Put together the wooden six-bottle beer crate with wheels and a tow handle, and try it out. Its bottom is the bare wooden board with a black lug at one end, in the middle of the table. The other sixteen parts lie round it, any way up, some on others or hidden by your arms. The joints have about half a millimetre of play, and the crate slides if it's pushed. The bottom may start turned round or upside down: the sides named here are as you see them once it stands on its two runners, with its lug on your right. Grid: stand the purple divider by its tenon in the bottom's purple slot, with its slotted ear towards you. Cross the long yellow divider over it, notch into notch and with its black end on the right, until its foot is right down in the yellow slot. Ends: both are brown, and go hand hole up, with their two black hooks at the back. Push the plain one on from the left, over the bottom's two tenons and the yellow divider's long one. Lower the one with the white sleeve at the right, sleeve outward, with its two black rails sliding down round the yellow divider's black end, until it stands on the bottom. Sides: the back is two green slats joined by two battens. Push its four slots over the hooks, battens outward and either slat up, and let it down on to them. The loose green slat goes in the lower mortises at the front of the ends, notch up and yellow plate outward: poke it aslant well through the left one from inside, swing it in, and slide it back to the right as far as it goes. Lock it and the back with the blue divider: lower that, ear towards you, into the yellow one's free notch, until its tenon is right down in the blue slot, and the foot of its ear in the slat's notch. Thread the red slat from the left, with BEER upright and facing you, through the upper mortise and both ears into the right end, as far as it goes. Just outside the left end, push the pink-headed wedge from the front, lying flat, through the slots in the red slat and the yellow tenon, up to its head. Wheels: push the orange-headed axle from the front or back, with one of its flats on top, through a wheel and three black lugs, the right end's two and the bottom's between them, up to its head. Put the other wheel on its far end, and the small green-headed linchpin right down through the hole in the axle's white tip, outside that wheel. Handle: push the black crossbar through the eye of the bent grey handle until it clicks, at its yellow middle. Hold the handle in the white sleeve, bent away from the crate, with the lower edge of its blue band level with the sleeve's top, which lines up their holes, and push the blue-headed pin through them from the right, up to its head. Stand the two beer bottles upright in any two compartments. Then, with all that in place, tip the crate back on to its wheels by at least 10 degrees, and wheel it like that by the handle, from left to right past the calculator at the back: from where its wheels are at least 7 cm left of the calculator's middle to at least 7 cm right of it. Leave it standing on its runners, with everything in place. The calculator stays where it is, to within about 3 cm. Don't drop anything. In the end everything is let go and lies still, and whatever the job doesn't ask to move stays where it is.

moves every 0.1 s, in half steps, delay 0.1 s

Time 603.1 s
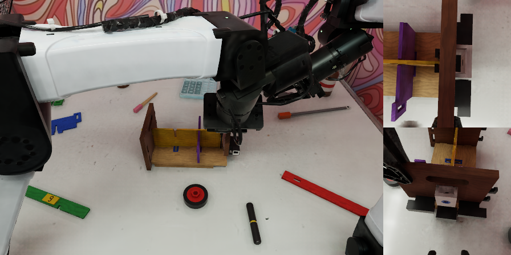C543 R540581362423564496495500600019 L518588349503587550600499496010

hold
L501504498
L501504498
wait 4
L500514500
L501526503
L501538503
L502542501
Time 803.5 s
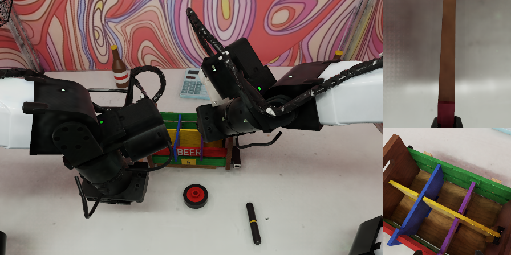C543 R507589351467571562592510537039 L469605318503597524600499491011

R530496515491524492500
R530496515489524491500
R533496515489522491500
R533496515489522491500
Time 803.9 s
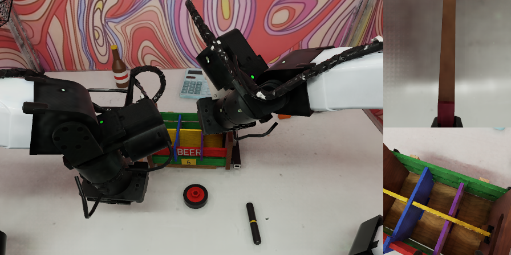C543 R509588354473574561595510530039 L469605318503597524600499491011

R533496515489522491500
R531496514489522491500
R531496514489524491500
R532496512489524491500
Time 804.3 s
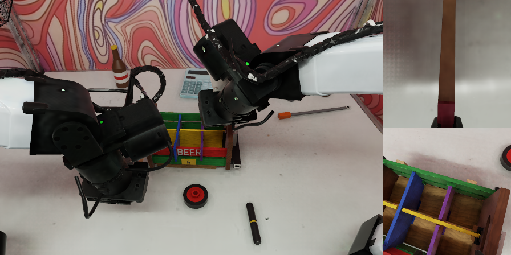C543 R511587356479578560597509522039 L469605318503597524600499491011

R533496510489524491500
R535498511489524491500
R535498511488522488500
R535496511488522488500
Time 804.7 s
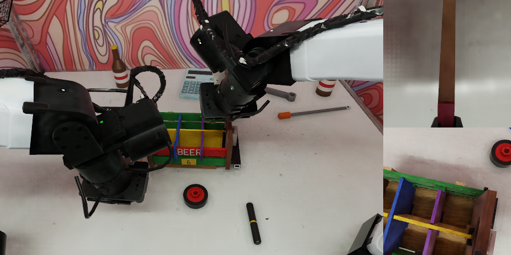C543 R513586359485581557599508514039 L469605318503597524600499491011

R535496511488522488500
R536496509488524488500
R538496510486526487500
R539500513486526487500
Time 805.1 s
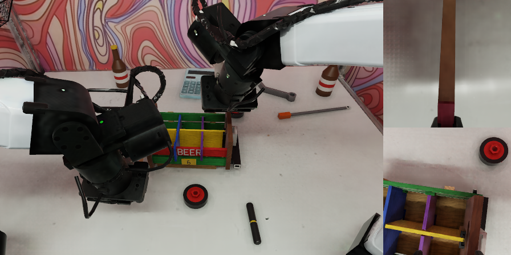C543 R514586361491584554600506506039 L469605318503597524600499491011

R540506514486526487500
R537518512490520489500
R531526511493514492500
R526528511495510493500
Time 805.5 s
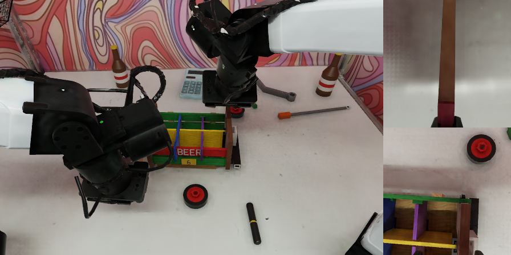C543 R517587364498587550600504498039 L469605318503597524600499491011

R521530512497508494500
R519538511497506494500
R519542511497504494500
R516540512497504494500
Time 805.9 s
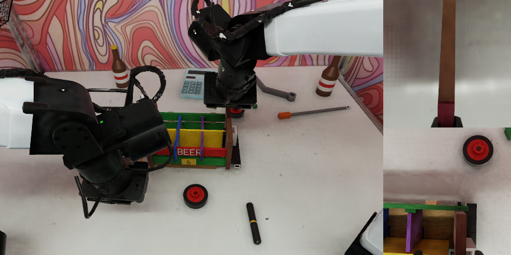C543 R518590367499587550600504495039 L469605318503597524600499491011

R515538514497502494500
R513530510497502494500
R513530505497502494500
R514528504497502494500
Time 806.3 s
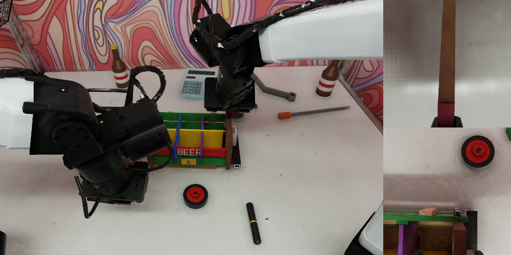C543 R518594370500587550600503494039 L469605318503597524600499491011

R514530504497500494500
R516526500495502493500
R516526500495502493500
R515526502496502495500
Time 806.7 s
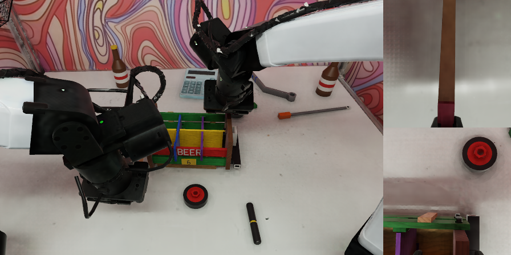C543 R518596371500586551600503494039 L469605318503597524600499491011

R517530503496502495500
R516528500494502494500
R513524498494500494500
R512518495494500494500
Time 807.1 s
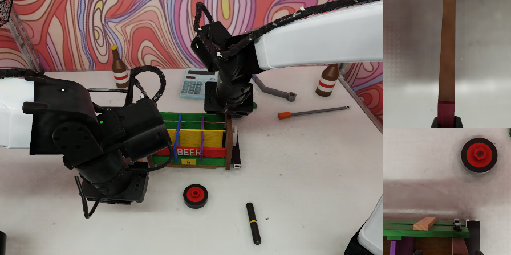C543 R519598372500586551600503494039 L469605318503597524600499491011

R513514494494500494500
R514514492494500494500
R514514492494500494500
R512514491494500494500
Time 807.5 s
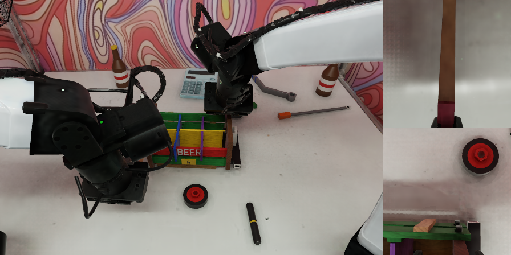C543 R519598373500586551600503494039 L469605318503597525600499491011

R509514492496500495500
R508510493
R506504494
hold
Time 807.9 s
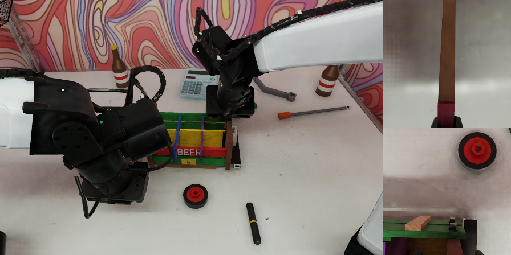C543 R520600372502587549600501494039 L469605318503597525600499491011

hold
hold
hold
R502498501500502500460
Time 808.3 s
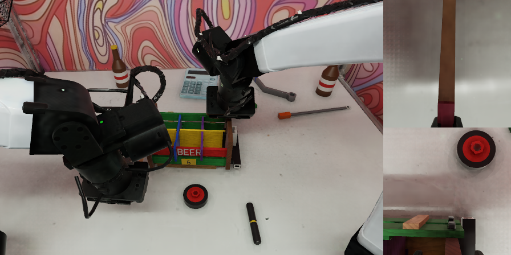C543 R520600371502587549600501494039 L469605318503597525600499491011

R500498500500502500460
R499498502500502500484
R497498501500500500491
R499498502500500500491
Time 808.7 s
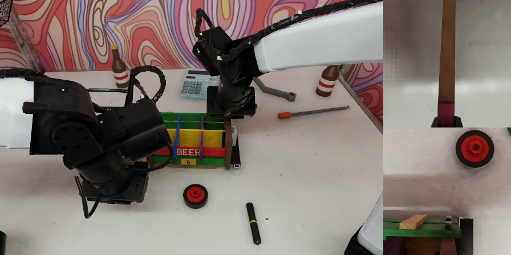C543 R520600371503587549600500494010 L469605318503597525600499491011

R499498502500500500491
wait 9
L501500505
L503500511
L502500513
L504500509
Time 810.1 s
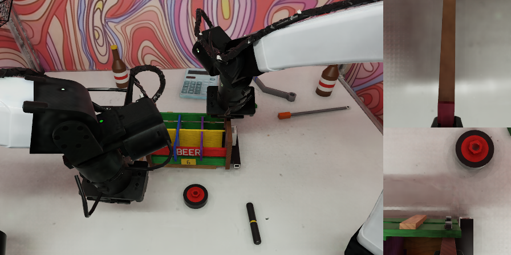C543 R520600371503587548600500494010 L468605319503597525600499491011

L504502505
L505502503
L505502503
L505502503
L503504502
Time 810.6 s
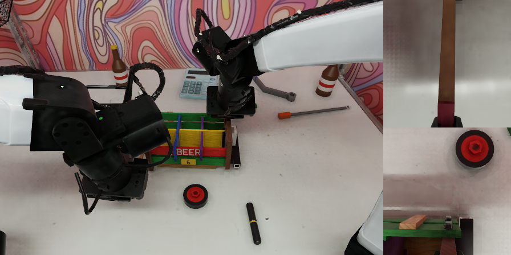C543 R520600371503587548600500494010 L469604320503597525600499491011

L502504501
L503504502
hold
hold
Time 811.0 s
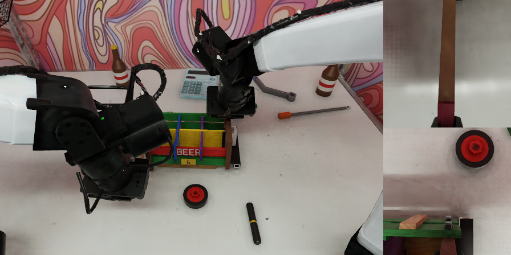C543 R520600371503587548600500494010 L469605320502597525600500491011

hold
hold
L501500498
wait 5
L499498502
L500498504
L499498509
L501500510
L501502510
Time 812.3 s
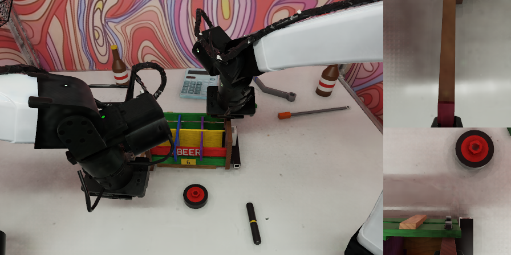C543 R520600371503587548600500494010 L469605321503597525600499491011

L499504509
L499504509
L500502507
L500502504
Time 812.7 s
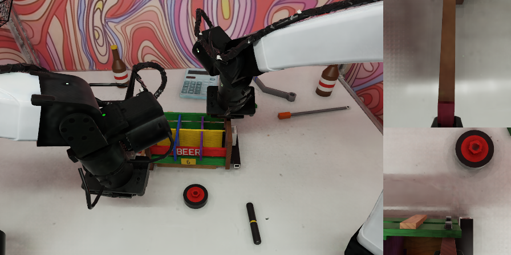C543 R520600371503588548600500494010 L469605321503597524600500491011

hold
hold
L500498516
L501496531
L504496544
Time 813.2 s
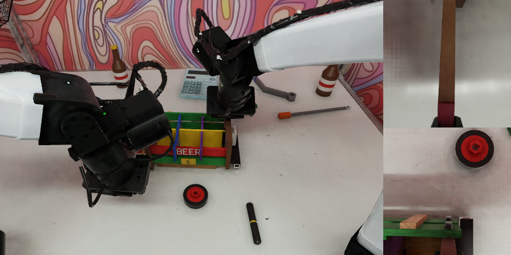C543 R520600371503588548600500494010 L468605323502597524600500491011

L505498547
L506498534
L506498529
L508498526
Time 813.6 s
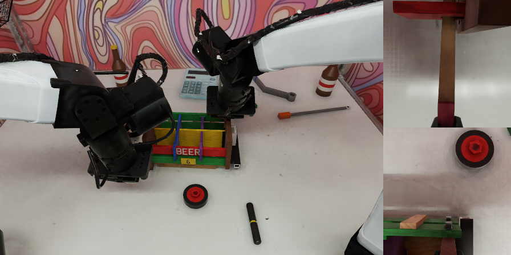C543 R520600371503588548600500494010 L468605329501597524600501492011

L509498528
L509498521
L506498517
L505498515
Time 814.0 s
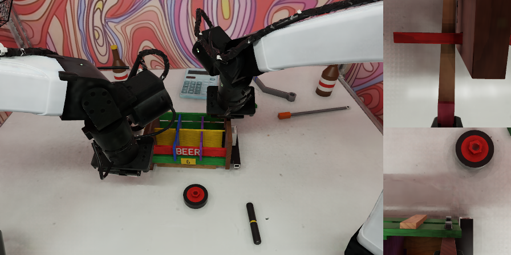C543 R520600371503588548600500494010 L469605333501597524600501492011

L507498516
L507498516
L508498514
L507498516
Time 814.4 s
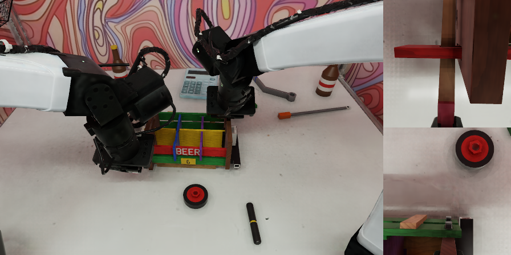C543 R520600371503588548600500494010 L469605335501597524600501491011

L507498511
L506498506
L505498503
L505498503
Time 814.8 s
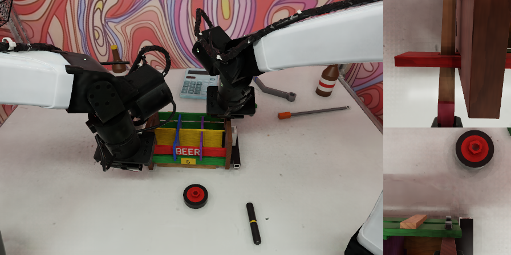C543 R520600371503588548600500494010 L469605337501597524600501491011

L505498503
L505498503
L505498503
L505498503
L505498503
L505498503
L503498502
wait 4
L499498502
L500498504
L500496507500502500490
L499496506
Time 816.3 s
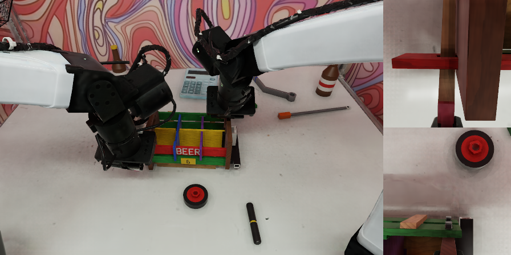C543 R520600371503587548600500494010 L469605337502597524600500491011

L500498504
hold
hold
hold
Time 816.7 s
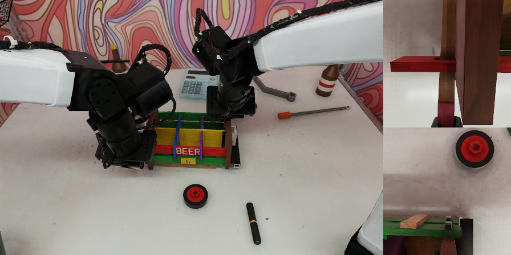C543 R520600371503587548600500494010 L470605337503597523599500490011

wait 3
L499498495
L499500490
L498500487
L497500485
L495500481
L495500481
L494502483
L491502483
L491502483
L491502483
L491502483
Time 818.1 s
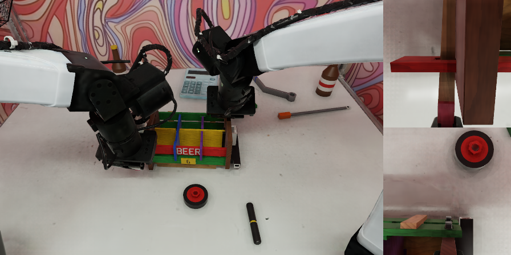C543 R520600372503587548600500494010 L470605337503597524600500490011

L494500487
L495500493
L495500497
L495500497
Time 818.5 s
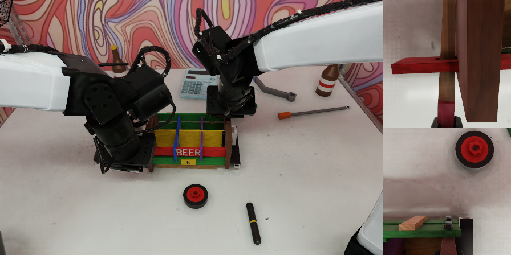C543 R520600372503587548600500494010 L469605335503597524599499490011

L494500499
L496500500
L496500500
L496500500
hold
L501500503502502501490
L504500505504502500490
L503500506507502500490
L502502508509502501490
L502502508510502499490
L503502511510502499490
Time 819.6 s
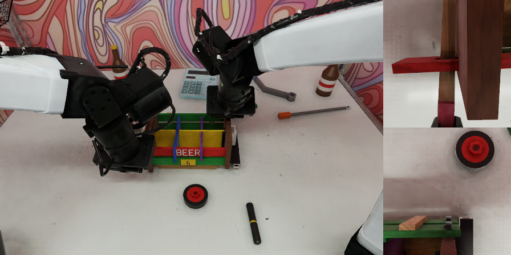C543 R520600372503587548600501494010 L469605335503597525599500489011

L502500513505500499490
L503496515501500498490
L503494515497500501490
L505492512493502500490
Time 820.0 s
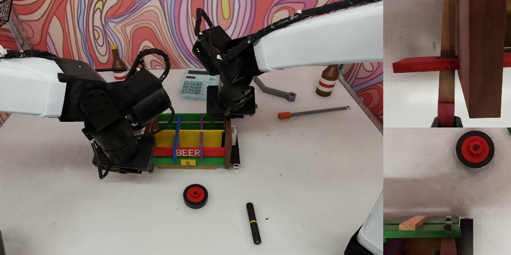C543 R520600372503587548600501494010 L469606335503596526599500489011

L506492513490500501490
L506494513488502500490
L508496509487502499490
L509498508486504501490
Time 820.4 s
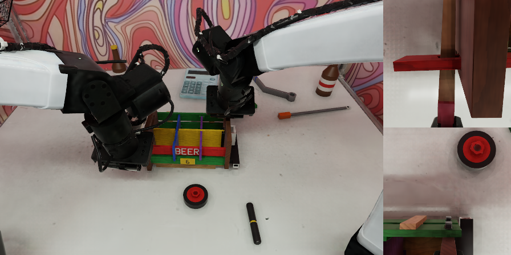C543 R520600372502587548600501494010 L468604336502597523599500490011

L509500508488502500490
L509500508493502500490
L510504506498504499490
L512506507502504497490
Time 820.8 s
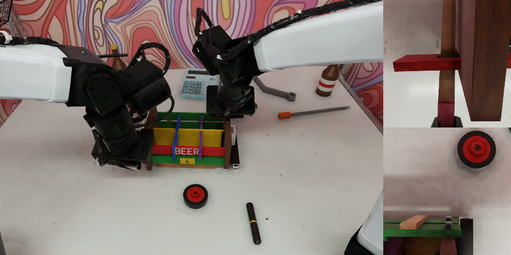C543 R520600372502587548600501494010 L468604336502598520599500490011

L514508508505504496490
L511508509506504497490
L510506511506502497490
L510502511506502497490
L510500511506502497490
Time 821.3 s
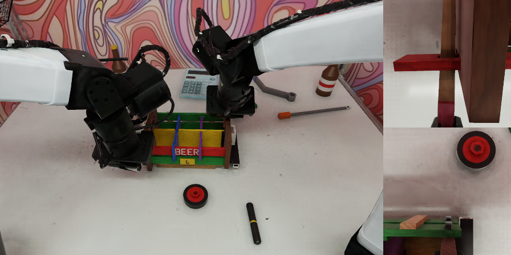C543 R520600372502587549600501494010 L468605336502598521599501490011

L508500509504502498490
L509500508
L508500507
L507500504
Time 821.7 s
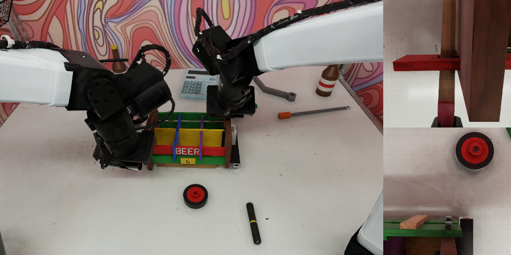C543 R520600372503587549600500494010 L469605337502597522599500490011

L505500503
L505500503
L505500503
L503500502
L503500502
hold
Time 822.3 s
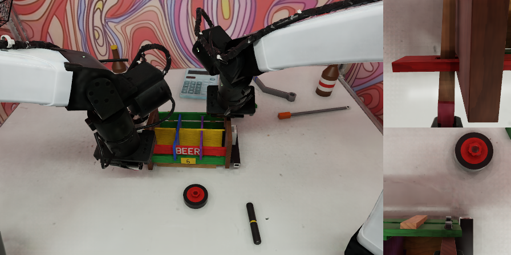C543 R520600372503587549600500494010 L469605337503597523599500489011

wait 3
L499500497
L498500492
L496500491503500499490
L497500489
L494502490505500499490
L494502490508498498490
L495502493508498498490
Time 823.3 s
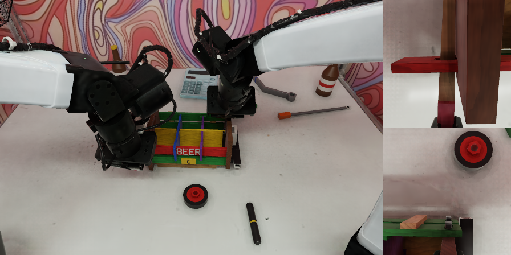C543 R521600372503587549600500494010 L470605337503597524599500488011

L495500493506498497490
L494498499
L493498500
L494496503
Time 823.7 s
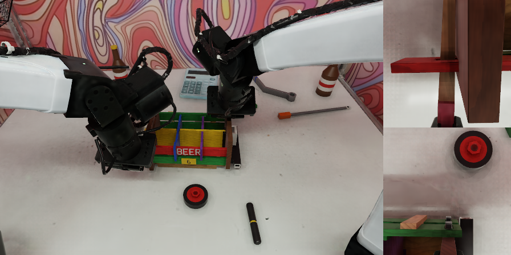C543 R521600372503587548600500494010 L470606337503596527599500488011

L495496504
L497496505
L496496507
L496496507
L496496507
L499496506
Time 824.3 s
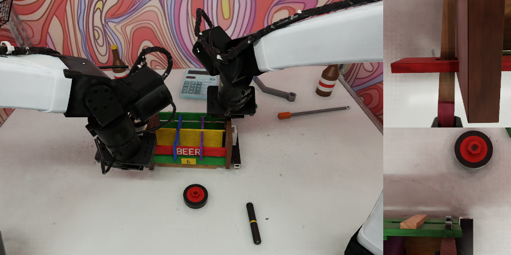C543 R521600372503587548600500494010 L469606337503596527599500488011

L497496505
L500496504
L500496504
L500496504
L498496503
L498498503
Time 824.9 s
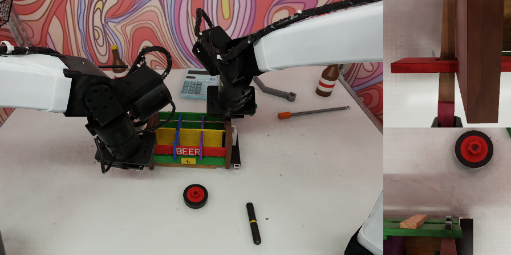C543 R520600372503587548600500494010 L469606338503596527599500488011

hold
hold
hold
hold
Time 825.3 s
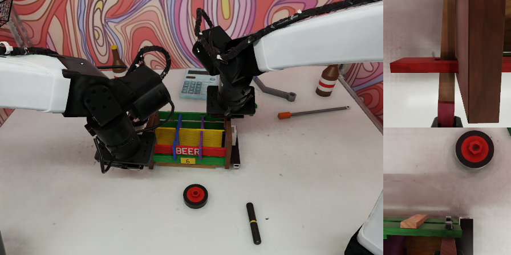C543 R520600372503587548600501494010 L469606338504596527599499488011

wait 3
L499496502497500501490
L499494502494500499490
L498494503491502499490
L500492504488502500490
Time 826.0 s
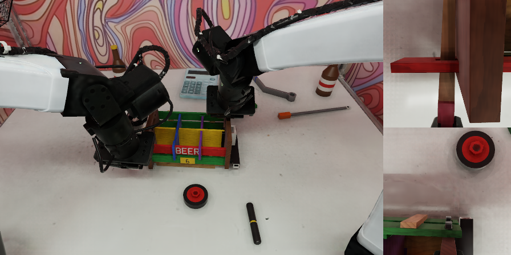C543 R520600372502587548600501494010 L469605338505596527599499488011

L501494503493502500490
L503498502
L504502500502502501490
L505504503504502500490
